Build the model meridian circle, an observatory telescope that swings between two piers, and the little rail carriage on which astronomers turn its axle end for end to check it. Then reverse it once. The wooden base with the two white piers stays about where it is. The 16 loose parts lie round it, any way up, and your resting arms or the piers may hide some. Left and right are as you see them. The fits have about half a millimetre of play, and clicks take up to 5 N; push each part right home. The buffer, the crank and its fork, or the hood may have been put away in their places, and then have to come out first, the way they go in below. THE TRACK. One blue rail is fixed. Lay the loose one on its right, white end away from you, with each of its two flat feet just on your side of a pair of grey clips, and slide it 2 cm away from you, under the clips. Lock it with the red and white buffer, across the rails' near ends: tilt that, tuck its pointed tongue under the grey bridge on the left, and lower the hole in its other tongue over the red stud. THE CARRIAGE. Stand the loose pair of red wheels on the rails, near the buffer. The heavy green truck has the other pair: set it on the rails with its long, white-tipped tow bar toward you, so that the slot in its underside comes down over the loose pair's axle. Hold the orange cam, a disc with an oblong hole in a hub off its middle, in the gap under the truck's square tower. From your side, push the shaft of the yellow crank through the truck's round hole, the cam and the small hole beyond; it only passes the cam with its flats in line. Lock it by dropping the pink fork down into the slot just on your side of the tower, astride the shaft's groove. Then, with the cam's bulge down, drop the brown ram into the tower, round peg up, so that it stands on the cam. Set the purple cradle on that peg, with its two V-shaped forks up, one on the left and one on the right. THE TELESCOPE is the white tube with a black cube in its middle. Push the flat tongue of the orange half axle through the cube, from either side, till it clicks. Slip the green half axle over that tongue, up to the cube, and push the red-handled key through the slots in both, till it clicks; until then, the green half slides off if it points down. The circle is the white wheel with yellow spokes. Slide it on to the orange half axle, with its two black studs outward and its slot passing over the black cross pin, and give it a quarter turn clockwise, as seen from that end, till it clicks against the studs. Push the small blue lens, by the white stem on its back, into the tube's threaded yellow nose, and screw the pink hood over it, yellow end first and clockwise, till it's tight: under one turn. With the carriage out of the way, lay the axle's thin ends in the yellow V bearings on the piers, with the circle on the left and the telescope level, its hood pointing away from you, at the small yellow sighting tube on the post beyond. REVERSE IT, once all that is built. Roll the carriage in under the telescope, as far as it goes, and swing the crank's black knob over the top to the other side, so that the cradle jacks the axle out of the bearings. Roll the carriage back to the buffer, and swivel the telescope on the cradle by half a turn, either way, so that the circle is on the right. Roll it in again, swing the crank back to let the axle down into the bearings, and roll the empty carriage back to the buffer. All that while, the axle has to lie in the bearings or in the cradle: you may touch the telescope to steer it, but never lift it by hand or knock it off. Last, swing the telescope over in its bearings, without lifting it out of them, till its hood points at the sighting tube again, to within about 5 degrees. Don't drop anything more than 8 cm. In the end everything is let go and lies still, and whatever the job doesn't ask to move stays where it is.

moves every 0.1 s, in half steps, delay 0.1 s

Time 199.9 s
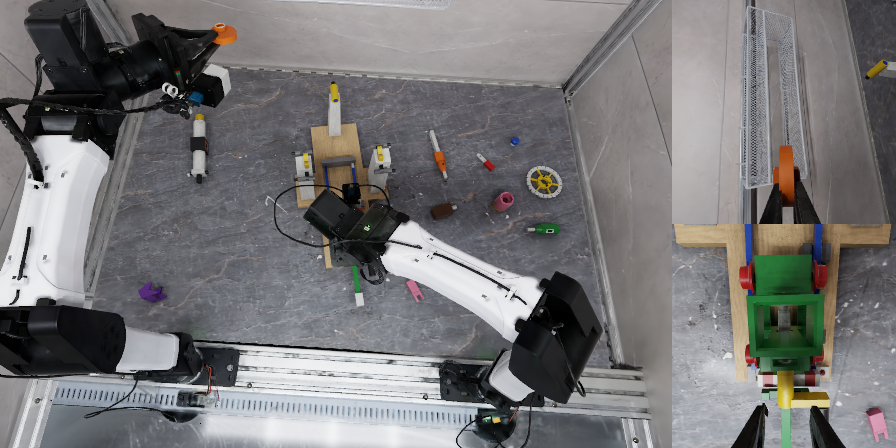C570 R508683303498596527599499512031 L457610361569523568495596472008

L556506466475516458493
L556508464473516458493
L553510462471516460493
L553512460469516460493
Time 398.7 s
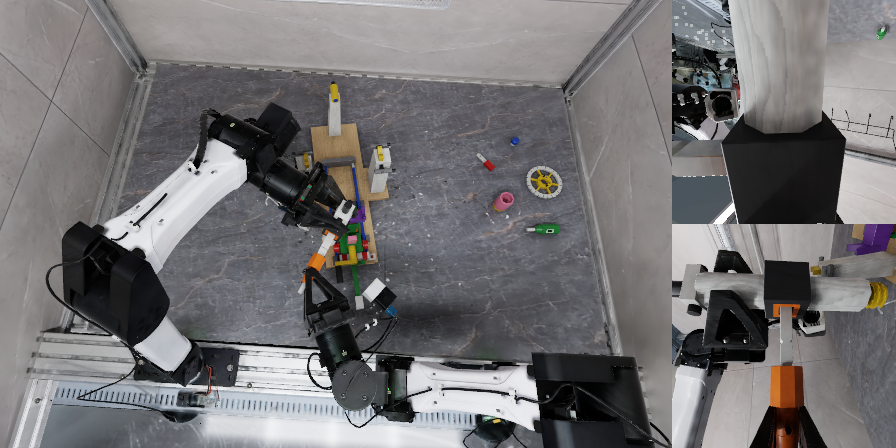C570 R489651282465501594489599495015 L506646301585525454545508589028

R533502536498514502490 L501494488492502501490
R533502536500514502490 L501494488492502501490
R533502536500514502490 L501494488492502501490
R533502536498514504490 L501494488492502501490
R533502536498514504490 L501494488492502501490
R500500500500500500490 L500500500500500500490
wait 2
R505500508
R505500508
R507500508500506504490 L500500498498500500490
R509502509500510506490 L500498496496500502490
R511502511500510506490 L500498494
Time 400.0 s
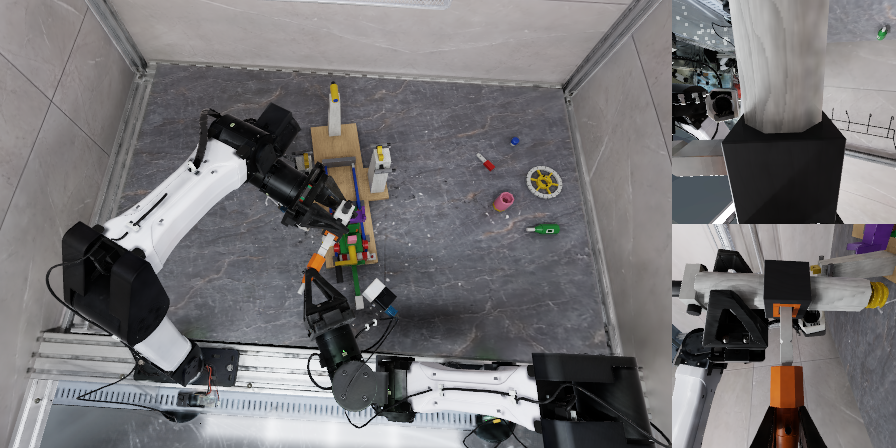C570 R489651282465501594489599495015 L505646300585525454546508589028

R513504513500510506490 L499498492492500503490
R515504513500512504490 L499498490492500503490
R517504515500512502490 L497496490490500503490
R519504515500512502490 L497496490490500503490
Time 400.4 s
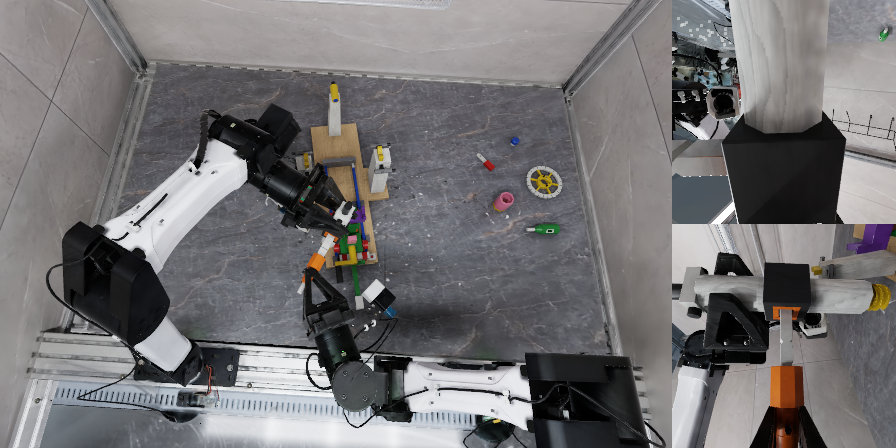C570 R489651282466500594487599496015 L505646300585525453546509588028

R519504517500512500490 L497496490490500503490
R519504517500512500490 L497496490490500503490
R519504517500512500490 L497496490490500503490
R519504517500512500490 L497496490490500503490
R519504515500512500490 L497496490490500503490
R519504515500512500490 L497496492492500503490
R519504515500512500490 L497496492492500503490
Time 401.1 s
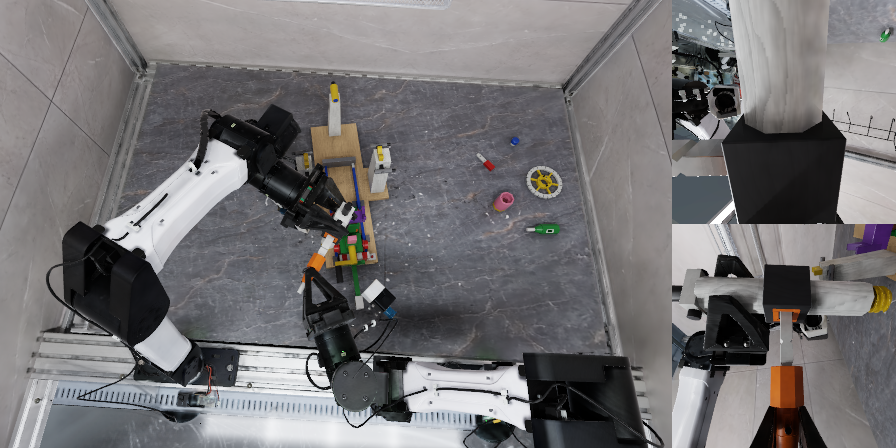C570 R489651282466499594486599496015 L505646299585525453546510588028

R517506515500512498490 L499496492492500503490
R517506513500510498490 L500496494494500502490
R517506511500510496490 L498496494494500502490
R515506509500508496490 L498498496494498502490
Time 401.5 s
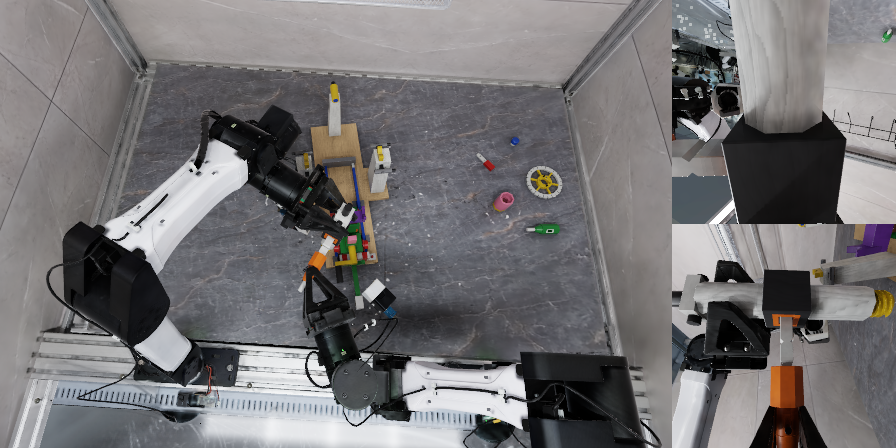C570 R489651283467499594485599496015 L505646299585524453546511588028

R513506507500508496490 L498498496494498502490
R513506507500508496490 L498498496494498502490
R513506507500508496490 L498498496
R513506507500508496490 L498498496
R513506507500508496490 L498498496
R513506507500508496490 L498498496
R513506507500508496490 L498498496
R513506507500508496490 L498498496
R513506507500508496490 L498498496
R513506507500508496490 L498498496
R517502513496508498490 L497498492494500502490
R519500517494508500490 L499496490492500503490
R519500517494508500490 L497496488492500503490
R519500517496510500490 L497496488490500505490
R517502513498510498490 L495498488490500505490
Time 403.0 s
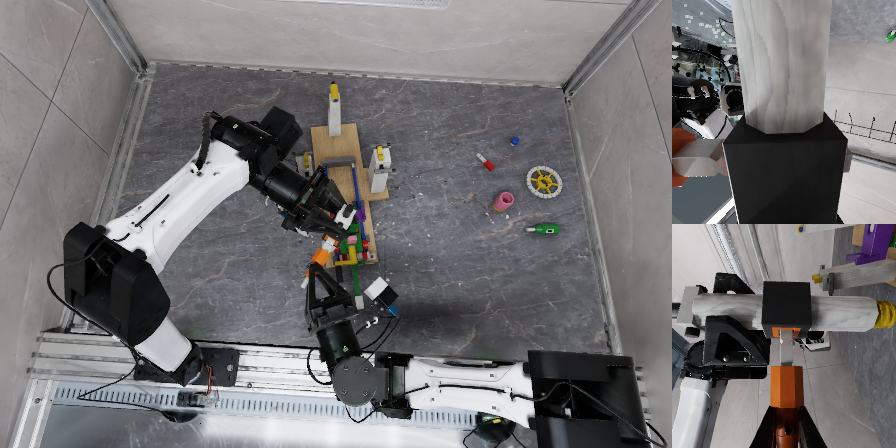C570 R490651284469500595484599495015 L506646298584524452547513588028

R519502515498510498490 L493496488488500505490
R523504516498512498490 L493496486486500507490
R523504516498514496490 L493496484486500507490
R525504516498514496490 L495496484484500507490
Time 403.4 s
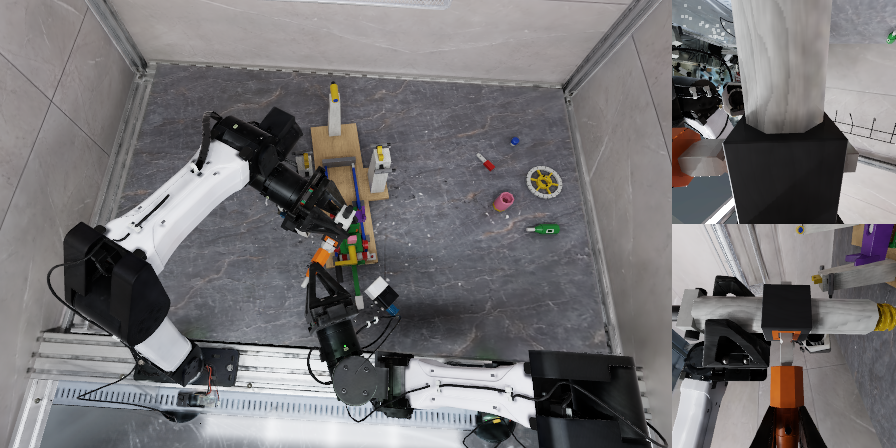C570 R490651284469500595484599495015 L505646298584524452547513587028

R525504516498514496490 L495496484486500507490
R525504516498514496490 L495496486486500507490
R525504516498514496490 L495496486486500507490
R525504516498514496490 L495496486486500507490
R523504516498514496490 L495496486486500507490
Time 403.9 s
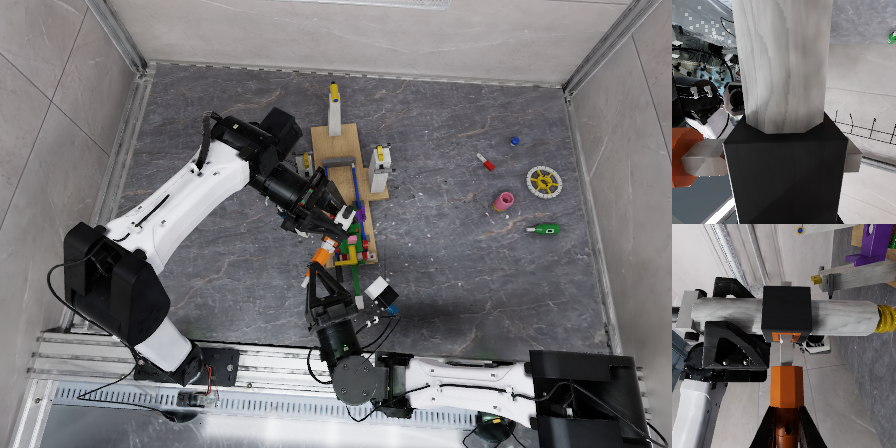C570 R490651284469500595484598495015 L505646298584524451547513587028

R525504516498514496490 L495496486486500507490
R525504516498514496490 L495496486486500505490
R525504516498514496490 L495496486486500505490
R525504516498514496490 L495496486486500505490
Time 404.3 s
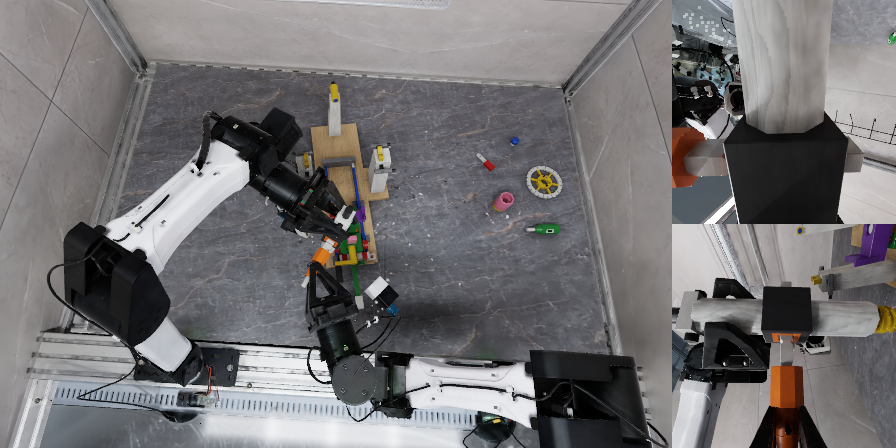C570 R490651284469500595483598494015 L505646298584524451547514587028

R523504516498512496490 L495496486486500505490
R523504516498512496490 L495496486486500505490
R523504514498512496490 L495496486486500505490
R523504514498512496490 L495496486486500505490
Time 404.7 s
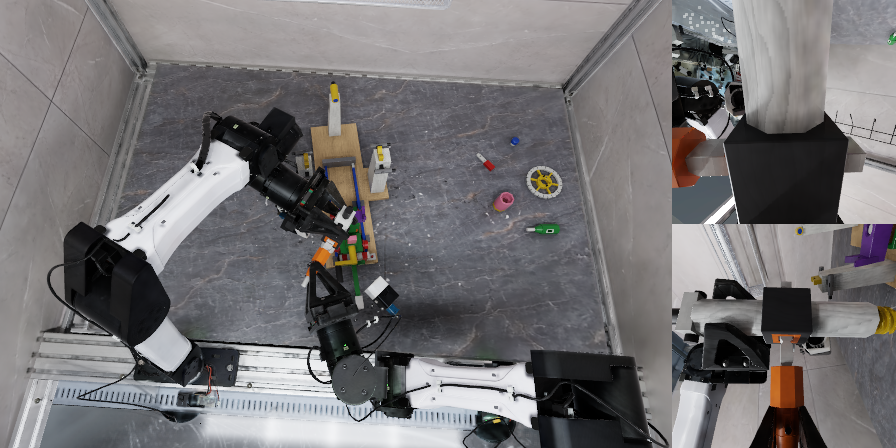C570 R490651284469500595483598494015 L505646297584524451547514587028

R525504520496512498490 L495496486488500505490
R528502526496510498490 L497496486488500505490
R530504530496510498490 L497496486488500505490
R530504532496512500490 L497496484488500505490
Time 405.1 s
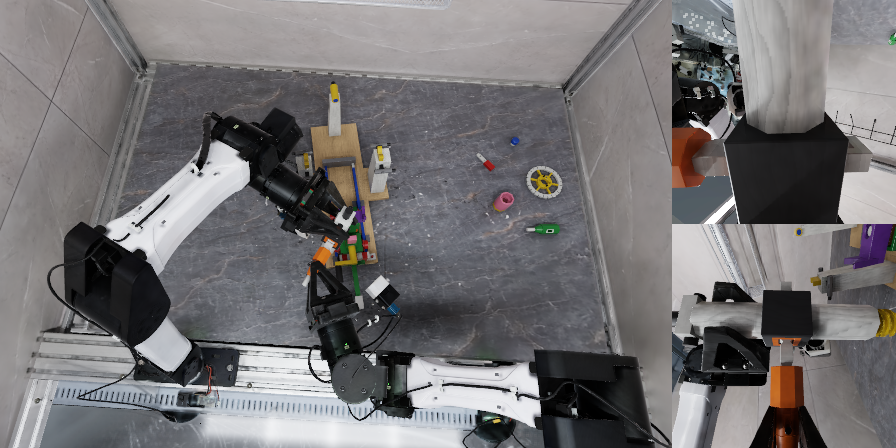C570 R491651285469501595484598493015 L505646297584524451547514587028

R530504532498512500490 L497496484488500505490
R532504534498512500490 L495496486488500505490
R535506538498512500490 L495496484488500505490
R537506540498512500490 L497496482486502505490
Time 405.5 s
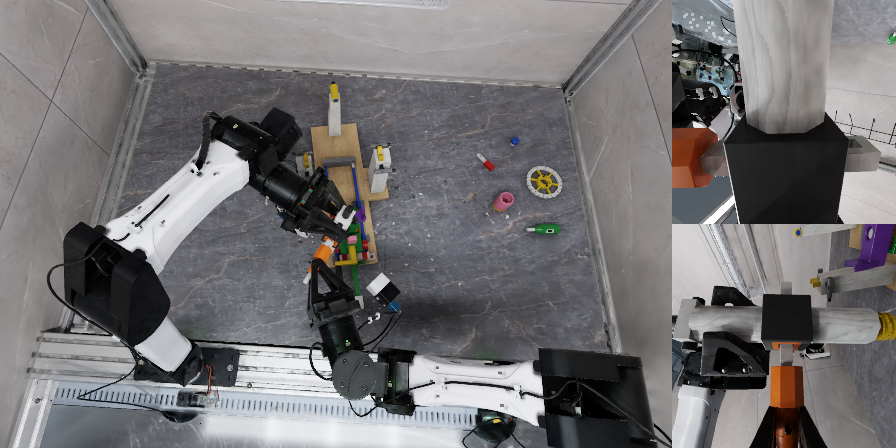C570 R491651286469502595484598493015 L505646298584524452546514587028

R539506537498514500490 L497496480486502507490
R539506537498514500490 L496496478484502507490
R536508534498514498490 L496496476484502507490
R536508532498516498490 L496496476484502507490
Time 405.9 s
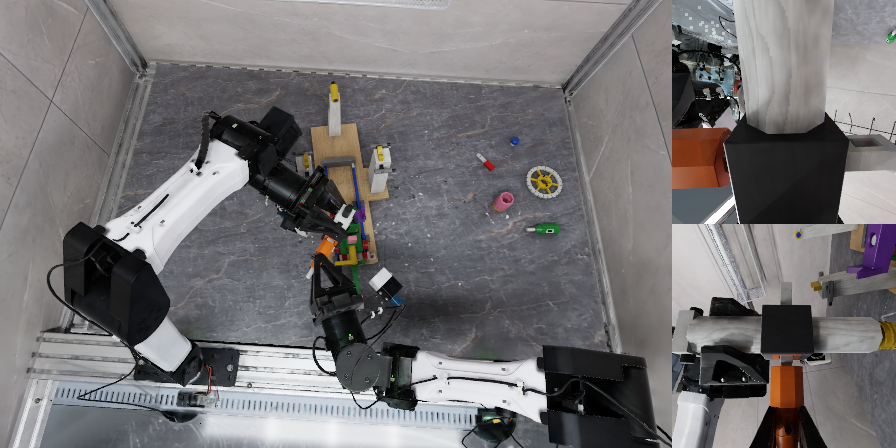C570 R492651288469502595484598493015 L505645298584524452546513588028

R534506528498516498490 L496496476484502507490
R534506526498514498490 L496496476484502507490
R534506524498514498490 L496496476484502507490
R534506524498514498490 L496496476484502507490
R532506524498514498490 L496496476484502507490
